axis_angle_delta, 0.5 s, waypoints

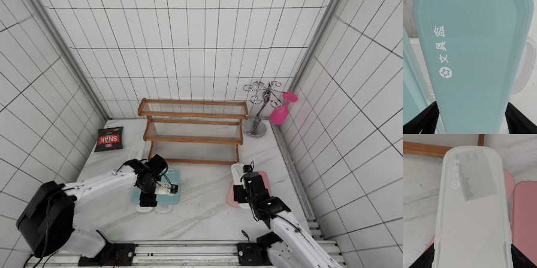R 235 -252 67, 61 4 -79, 6 -100 0, 72. L 216 154 40, 1 -1 -100, -100 0 -1, 84. Camera -56 -59 791, 65 0 -76, -1 -100 0

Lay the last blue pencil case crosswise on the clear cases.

right position: 0.1 6.2 1.7; rotation: 0.07 0.08 -0.99 1.2; gripper: 3.1
left position: 0.0 0.2 4.2; rotation: 0.44 0.59 0.68 1.4; gripper: 8.4
